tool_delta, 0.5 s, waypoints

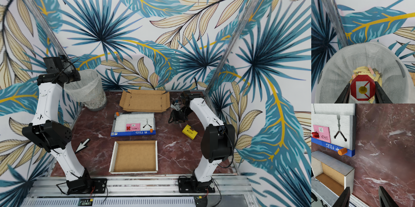R 120 662 373, -47 88 -5, 87 47 14, 44. L -508 461 596, -21 52 83, 97 2 24, 35. Camera 798, 1 78 62, 100 -1 0

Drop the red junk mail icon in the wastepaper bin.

R500500500500500500499 L506503502499503500496
